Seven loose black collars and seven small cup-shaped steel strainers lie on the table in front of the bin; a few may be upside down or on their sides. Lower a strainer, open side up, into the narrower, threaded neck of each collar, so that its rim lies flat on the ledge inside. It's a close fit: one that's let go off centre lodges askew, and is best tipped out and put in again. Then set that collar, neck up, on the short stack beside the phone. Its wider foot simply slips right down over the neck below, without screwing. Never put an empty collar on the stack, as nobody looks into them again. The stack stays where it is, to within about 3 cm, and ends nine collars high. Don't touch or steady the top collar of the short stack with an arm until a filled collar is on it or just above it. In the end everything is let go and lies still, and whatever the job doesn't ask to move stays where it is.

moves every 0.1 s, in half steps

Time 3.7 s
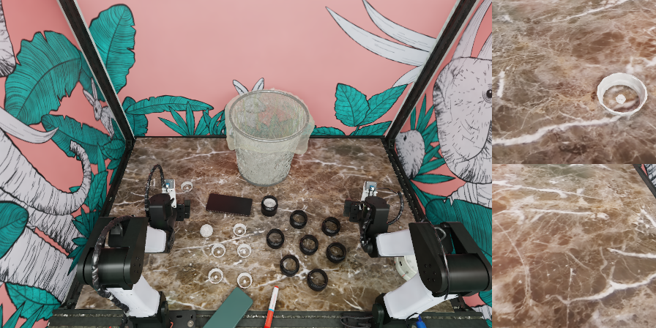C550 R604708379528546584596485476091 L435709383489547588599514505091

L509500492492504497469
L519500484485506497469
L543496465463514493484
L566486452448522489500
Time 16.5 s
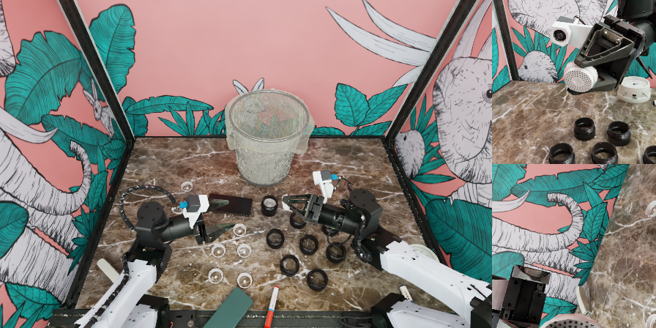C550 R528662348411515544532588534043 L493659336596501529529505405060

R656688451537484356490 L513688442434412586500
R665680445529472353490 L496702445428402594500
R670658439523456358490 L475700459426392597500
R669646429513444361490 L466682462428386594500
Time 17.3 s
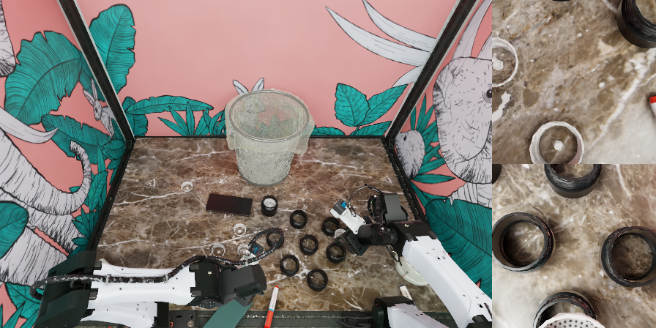C550 R573699341464586536572501569043 L501706312528586542584499446060

R522548464488474476490 L466548495473426517500
R511536468487488488490 L477538501484452508500
R505528469486494495490 L479520505492474504500
R501524468484498498490 L486510502495486504500
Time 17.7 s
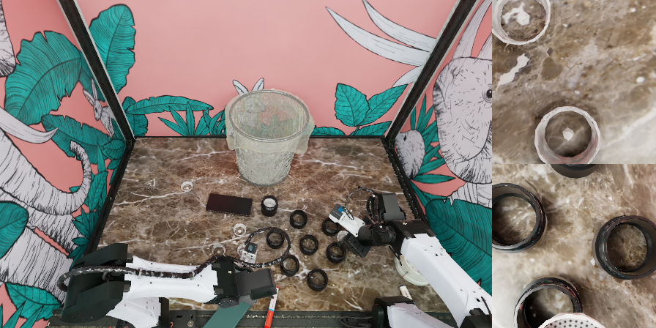C550 R575701341469588535566494575043 L499712312515590540594499467060

R501524468484500501490 L486504502498490503500
R499524467484500501490 L487504500498494503500
R500522470484502501490 L487504500499494504500
R499514477487502500490 L487504500498496506500
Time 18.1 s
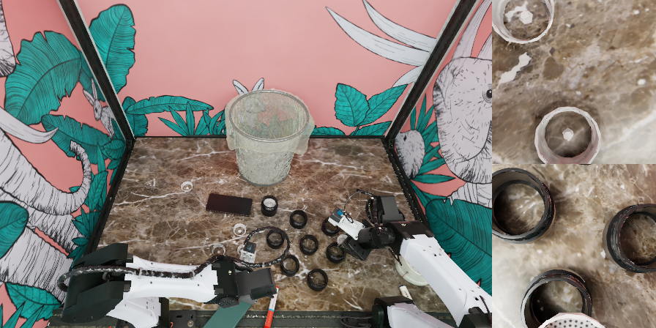C550 R575704338469590531566497575043 L499712312514590540595498469060

R498506486492502501490 L487504500498496506500
R499504492 L489504502498498506500
R498500496 L492502501
L494500501
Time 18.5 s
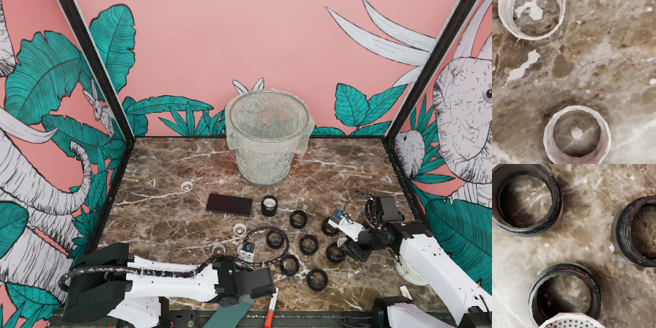C550 R575704337469591528566499575043 L498712312512591540596500471060

hold
hold
hold
hold
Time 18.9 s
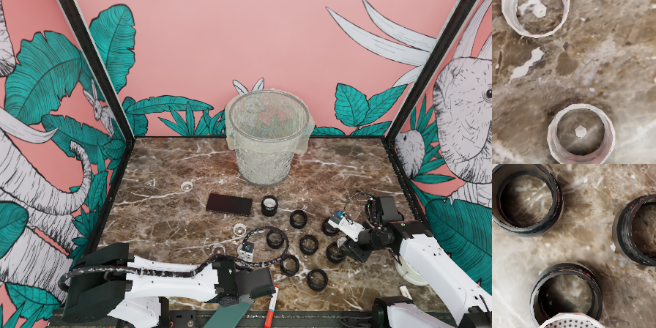C550 R575705336469591528566499575043 L498713312511591539596501471060

L503498500
L503498500
L504498501
hold
L503498500
R496512502 L505506504
R493524502 L507512508
R490538503 L509522512
R488544506 L509528514
R490536513 L509534514
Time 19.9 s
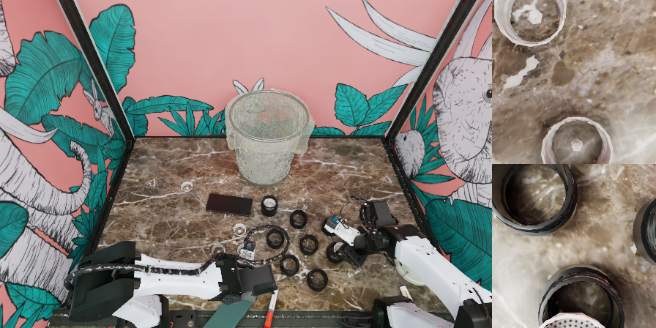C550 R573711335468592525565502576043 L499715314511591539596501472060

R494528518507502500490 L505538514
R500514520510502500490 L502538511
R501504518508502499490 L502534511
R502500514508502499490 L501524506
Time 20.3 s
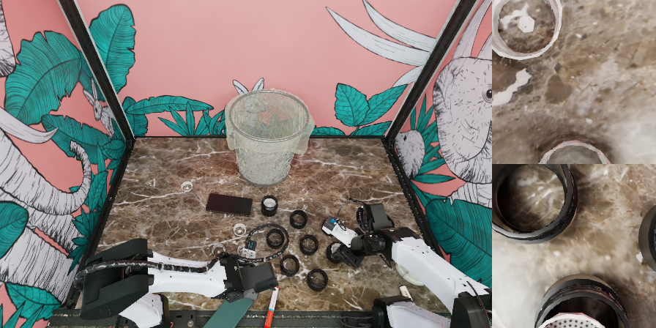C550 R572713335468591526565501576043 L500719316511591539596501472060

R503498512 L499518502
R503500510 L496512499
R504500508 L494512498
R504500505 L491512498
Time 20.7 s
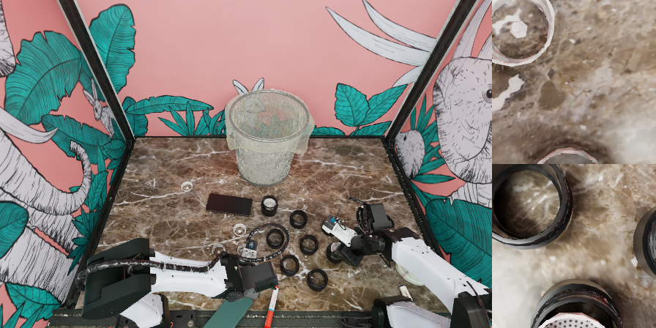C550 R572713337468590528566500576043 L501719316512591540596499471060

R505500504 L491514498
R503500502 L491512498500502503460
L496506499502500501460
L498502499500500500460
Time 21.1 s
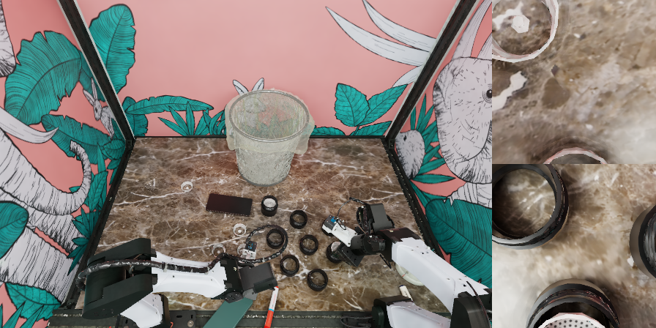C550 R572713337469590529566499575043 L500720316512591539596500471043

L498502499500500500460
L497502500502500501460
L497482500
L496464499
L522428504502508501490
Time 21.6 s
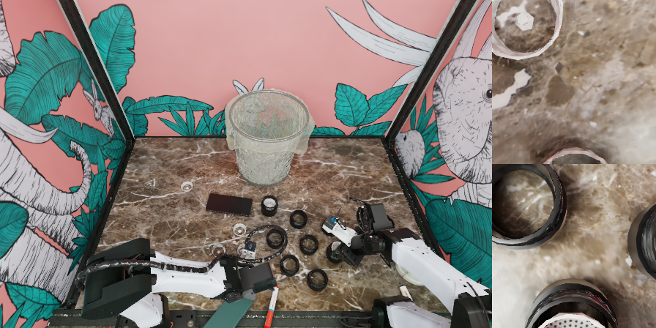C550 R573713337469590529566499575043 L499720316510591539596502471043

L552392511501514498490
L611394525502530494490
L640420529501542498490
L642460530501546506490
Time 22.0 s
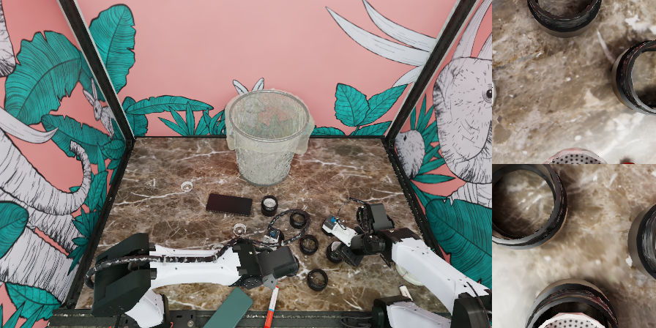C550 R573713337469590529566499575043 L518706320519590539591498458043

L634478527500548507490
L596488521499536504490
L566496519500526500490
L533498509498514499490
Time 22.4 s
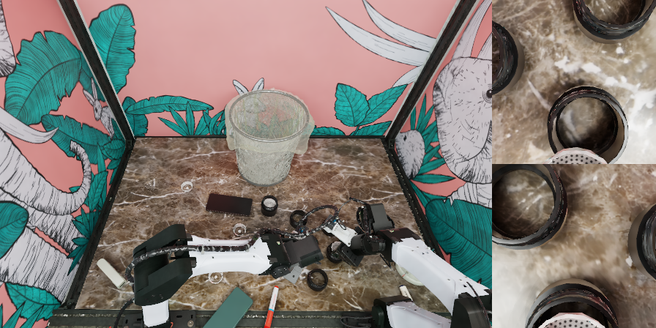C550 R573713337469590529566499575043 L531708323521592534583502444043

L522492507501508496490
L521480505500504493490
L522476507502502491490
L521476505502502491490
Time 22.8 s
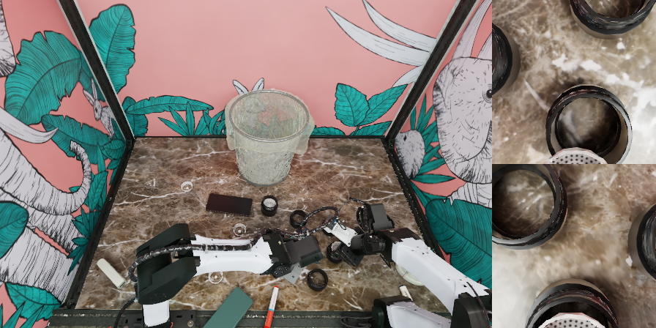C550 R573713337469590529566499575043 L531709323521592533581503442043

L521476505502502491490
L518480506502500491490
L512486504502500494490
L508490503
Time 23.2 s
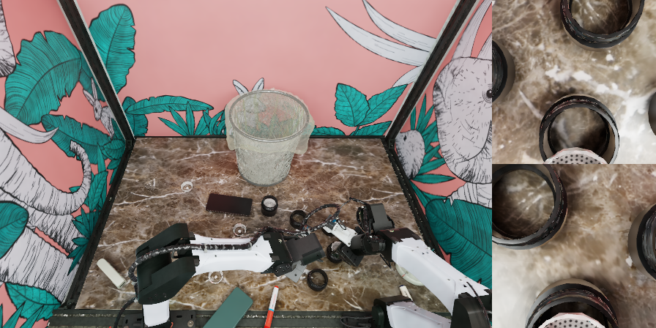C550 R573713337469590529566499575043 L533707324523591534581501442043

L504492501
L503494500
hold
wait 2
R500500500497500500514 L505506504
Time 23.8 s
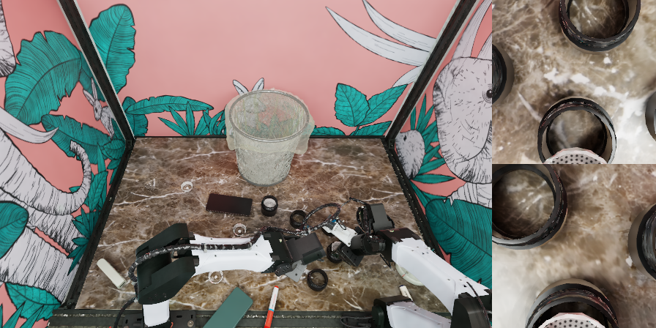C550 R573713337469590529566499575043 L534706324524591534581500442043

R500500500497500500514 L508514509
R500500500499500502513 L510522513
L513534517
R505480496 L509540514
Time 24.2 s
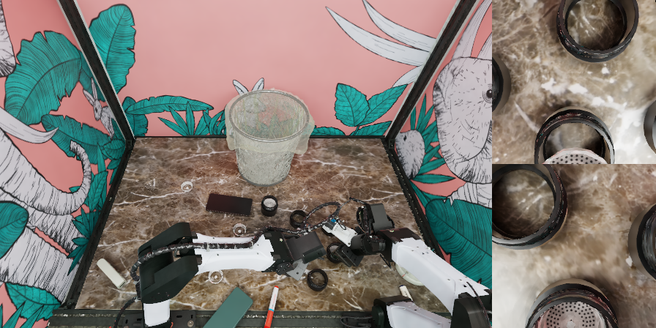C550 R573713337469591529566499575056 L535708326525590535581500442043

R508462493 L506540509
R508446493 L502528504
R506434499 L500522500
R504454498 L496522499
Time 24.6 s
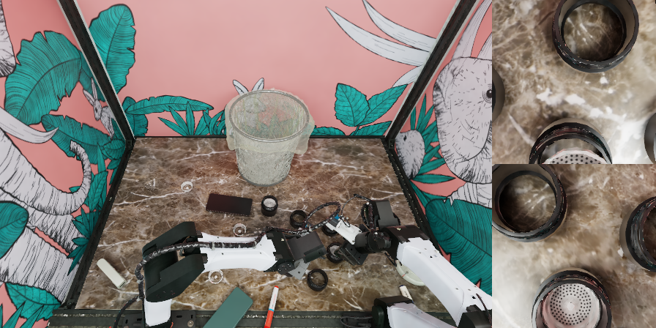C550 R574708336469590529567499575056 L537709327526590535581499442043

R502474494 L493524500496500505490
R501490496 L491524498496500505490
R500488500 L491524498496500505490
R499488504 L491522498498500506490
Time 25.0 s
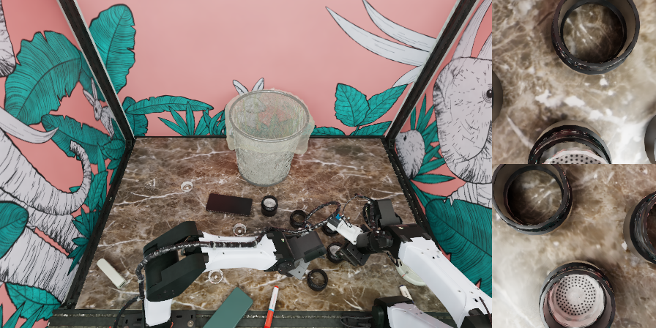C550 R574706335469591527566501575056 L537710327526590535581499442043

R500486507 L491518496498500506490
R500488507 L492512497
R500490507 L494506498
R499494504 L496502499
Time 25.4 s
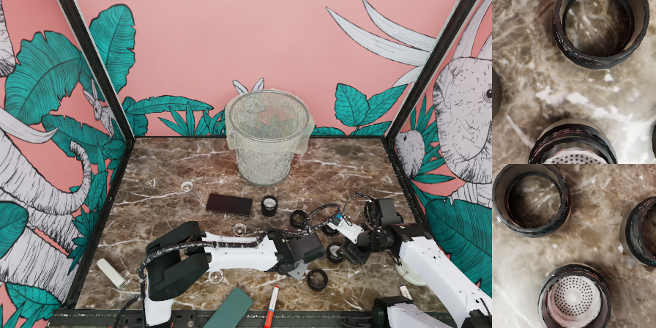C550 R574705335468591528566500575056 L536711327525591534581500442043

L496502499
hold
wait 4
L497500498
L496500499
